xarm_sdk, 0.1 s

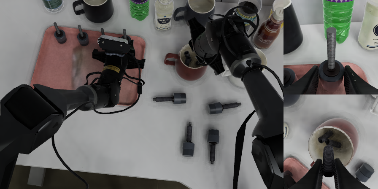R 445 -122 140, 28 11 -95, -76 -58 -29, 13. L 494 79 49, 90 -10 -41, -11 -99 1, 32. Camera 21 -26 950, 34 4 -94, 12 -99 0
right.set_servo_cartesian([444.7, -122.2, 139.7, -163.3, -4.4, -53.7])
right.set_gripper_position(114)
left.set_servo_cartesian([493.9, 78.5, 49.4, 179.1, -65.6, -5.4])
left.set_gripper_position(271)

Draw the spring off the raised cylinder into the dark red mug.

right.set_servo_cartesian([444.4, -122.0, 139.5, -163.3, -4.4, -53.7])
right.set_gripper_position(0)
left.set_servo_cartesian([493.9, 76.6, 48.3, 181.2, -65.8, -7.9])
left.set_gripper_position(151)
